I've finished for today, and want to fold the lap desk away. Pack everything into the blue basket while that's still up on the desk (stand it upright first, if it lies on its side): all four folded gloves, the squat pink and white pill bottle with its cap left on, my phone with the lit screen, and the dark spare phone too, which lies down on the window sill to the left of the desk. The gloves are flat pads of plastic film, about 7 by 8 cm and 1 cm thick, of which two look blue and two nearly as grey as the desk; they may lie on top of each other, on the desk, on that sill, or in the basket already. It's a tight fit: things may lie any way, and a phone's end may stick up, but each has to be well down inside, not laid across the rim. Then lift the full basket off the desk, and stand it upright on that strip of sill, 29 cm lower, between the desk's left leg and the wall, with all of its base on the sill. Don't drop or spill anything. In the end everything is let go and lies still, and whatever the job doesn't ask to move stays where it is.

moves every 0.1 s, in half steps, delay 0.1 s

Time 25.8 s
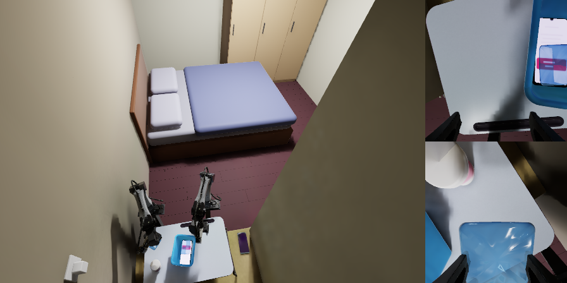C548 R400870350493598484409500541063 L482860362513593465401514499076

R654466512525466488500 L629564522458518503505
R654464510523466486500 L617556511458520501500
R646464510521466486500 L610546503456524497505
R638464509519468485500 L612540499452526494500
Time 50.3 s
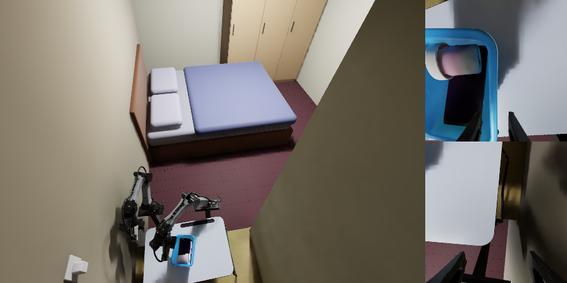C548 R370861361507594468404497472071 L429864341514597479401516506031

hold
hold
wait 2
L502514498498500502500
L502528496
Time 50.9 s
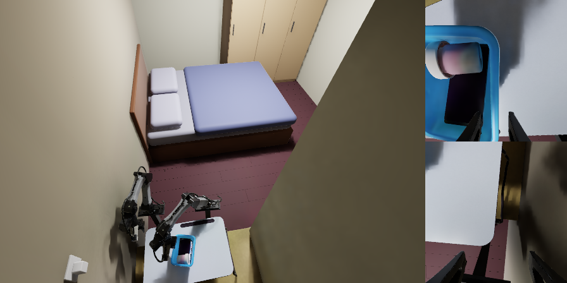C548 R370861361507594468404497472071 L430865341516597481402518506031

L504544496
L503542488494500506500
L501542486491500507500
L499536484489500509500
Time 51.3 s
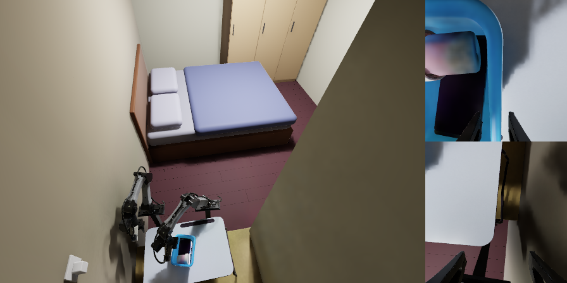C548 R370861361507594467404497472071 L432874343519597485402521507031

L497524482489502509500
L498514480489502509500
L496496478487500509470
L498490480489500509470
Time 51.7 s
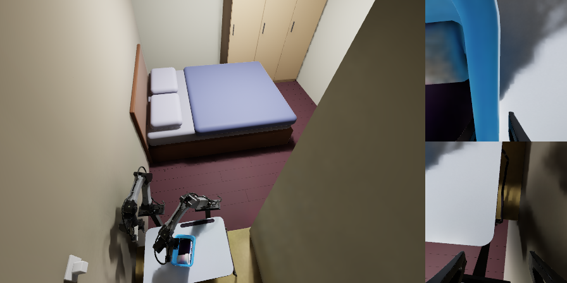C548 R370861361507594468404497472071 L432882344520597484402521507021

L497484482491500509488
L493484485491502509493
L493484485493502509493
L493484485493502509493
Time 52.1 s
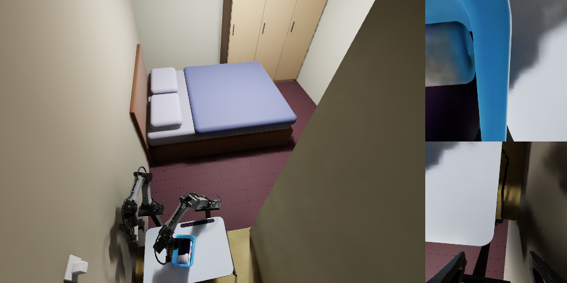C548 R370861361507594468404497472071 L433882344520597484403521506008

L495484488493502508493
L497486490495502508493
L497466492496502506493
L497448492
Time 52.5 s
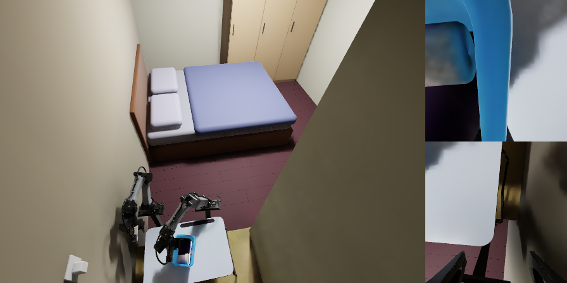C548 R370861361507594468404497472071 L433881344518597484402520506008

L501424492494502504493
L505400490492502503493
L546398502492500499493
L589404517494498496493
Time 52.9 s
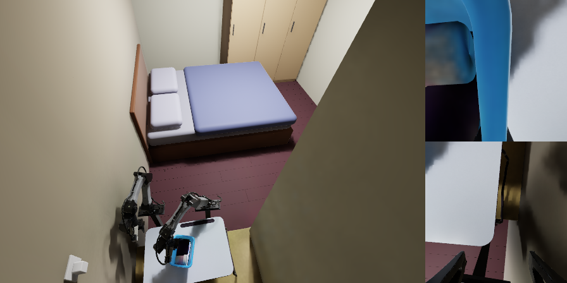C548 R370861361507594468404497472071 L431877342513598483401514507008

L630426532497494492493
L653452542499494488493
L655474546503496488493
L645482540501500490493
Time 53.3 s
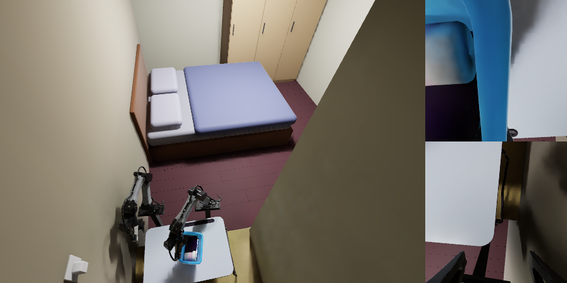C548 R370861361507594468404497472071 L450868346512598483401513503008

L636480531497502492493
L632478527494504494493
L631478522492504493493
L633480523494504494493
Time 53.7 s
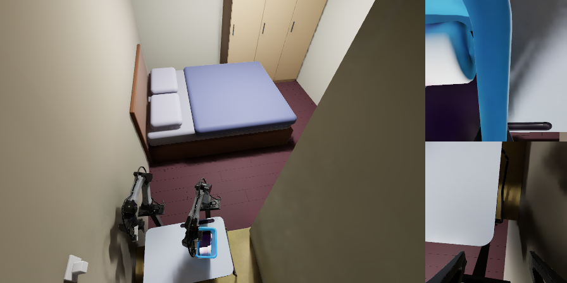C548 R370861361507594468404497472071 L473869353514598487401514499008

L634482525494504494493
L632484525496506494493
L633484523495506492493
L631484522497506492493
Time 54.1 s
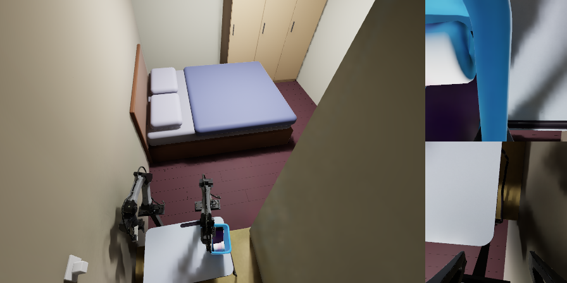C548 R370861361507594468404497472071 L493869358514598488401513495008

L631482520494506494493
L633482519494504494493
L635482519495504492493
L635482515495502492493
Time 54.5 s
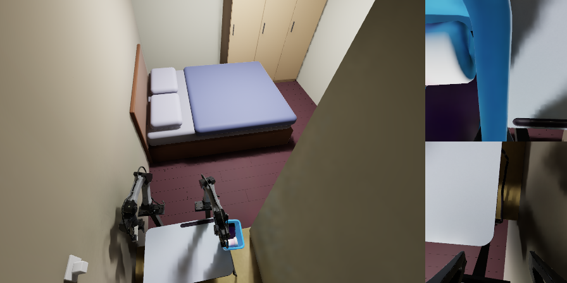C548 R370861361507594468404497472071 L517869366513599490401512489008

L634486507495502492493
L635488497493502491493
L609496487491504491493
L586504481491506489493
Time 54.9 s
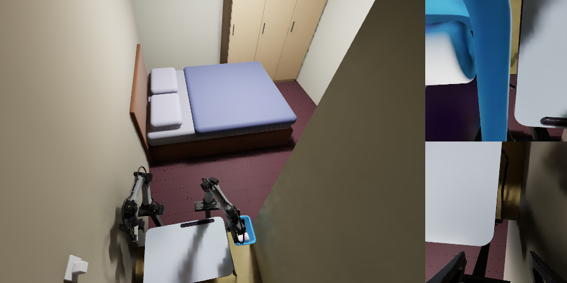C548 R370861361507594468404497472071 L536871372512599492402511485008

L550510476491508489493
L530514472491506491493
L522506474491504491493
L518502479494502494493
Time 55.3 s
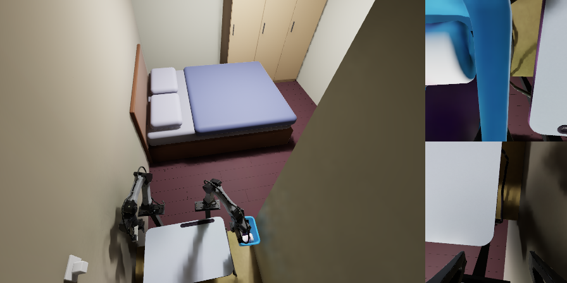C548 R370861361507594468404497472071 L542875372513599490402512487008

L518496481494500494493
L520492481494500494493
L518492481494500494493
L518492481494500494493
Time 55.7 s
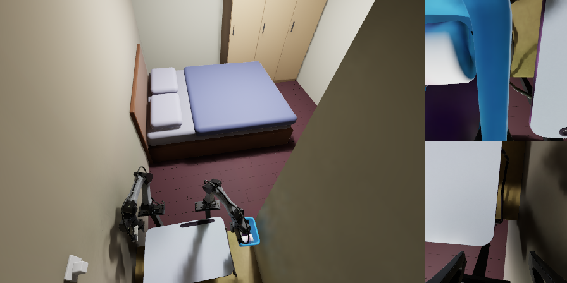C548 R370861361507594468404497472071 L542876372513599490401512488008

L515492483494500494493
L515490485494500494493
L511488487496500496493
L509488491
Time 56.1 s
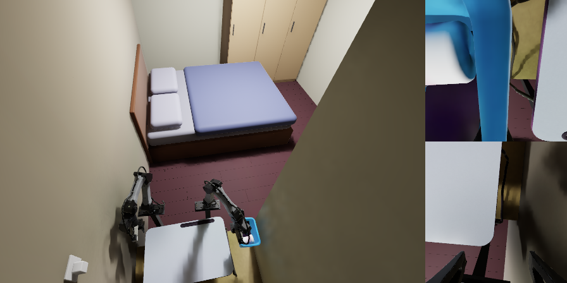C548 R370861361507594468404497472071 L543876370514598489402513487008

L507490492
L502494498
hold
hold
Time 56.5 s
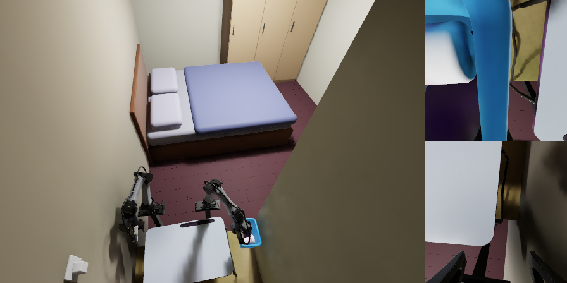C548 R370861361507594468404497472071 L545875369516598487402514487008

hold
L506520496500498496493
L513540489498498494493
L517582491500496494493
L516620497504494496493
L510642503508494499493
L510644503506494498493
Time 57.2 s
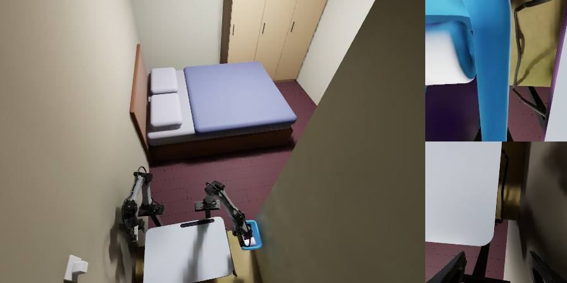C548 R370861361507594468404497472071 L547886368517598488402515487008

L512638499502494494493
L514632495499494492493
L512632497498496494493
L506632502498496494493
